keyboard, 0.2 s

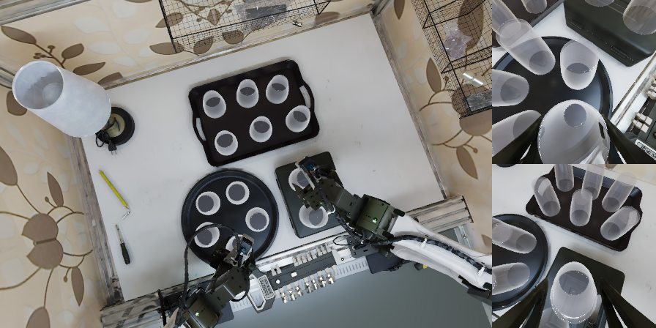R 168 821 56, -41 78 47, 75 0 66, 72. L -22 887 -149, 32 77 55, 85 2 -52, 75. Camera 974, 0 99 11, 100 0 0

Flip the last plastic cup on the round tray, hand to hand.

R> d2 r10 s2 L> d1 r13 i1 l1 x41
